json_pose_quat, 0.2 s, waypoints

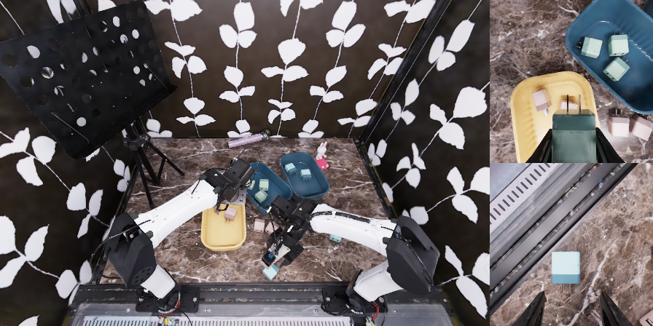R 110 -49 77, -33 34 -88, 72 69 0, 54. L 304 101 159, 47 -3 -88, -11 -99 -3, 41. Camera -129 59 867, 64 0 -77, 0 -100 1
{"right": {"position": [0.110, -0.049, 0.077], "rotation": [0.224, -0.379, -0.893, -0.096], "gripper": 0.054}, "left": {"position": [0.304, 0.101, 0.159], "rotation": [0.000, -0.968, 0.059, -0.244], "gripper": 0.041}}

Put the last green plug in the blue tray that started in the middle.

{"right": {"position": [0.100, -0.052, 0.069], "rotation": [0.238, -0.375, -0.891, -0.094], "gripper": 0.056}, "left": {"position": [0.328, 0.023, 0.162], "rotation": [-0.073, -0.924, 0.285, -0.244], "gripper": 0.000}}
